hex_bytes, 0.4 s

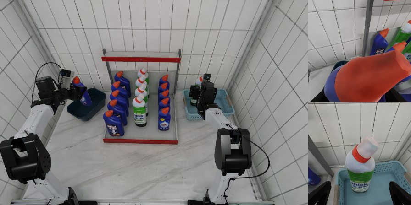R 268 677 680, 16 33 93, 99 0 -17, 91. L -395 626 638, 35 38 85, 93 -3 -37, 67. Camera 900, 0 76 65, 100 0 0

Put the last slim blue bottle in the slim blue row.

80080080080080080000079C9626328637E57EEB78
